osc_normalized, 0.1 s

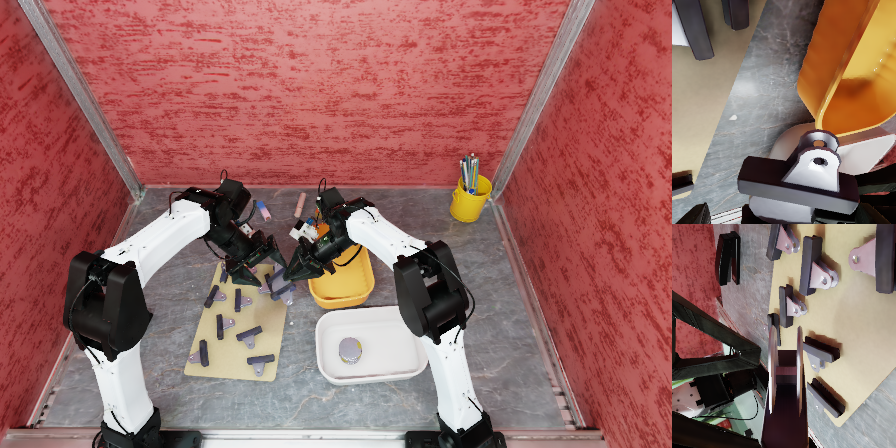R 330 39 141, -31 76 -57, 12 -56 -82, 7. L 336 86 146, -11 -54 -83, 39 -79 46, 70. Camera -128 -62 888, 63 0 -77, 0 -100 0

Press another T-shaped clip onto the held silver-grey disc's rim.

[0.003, 0.002, 0.000, 0.000, 0.000, 0.000, 1.00, -0.034, 0.064, -0.017, 0.016, -0.071, -0.094, -0.73]
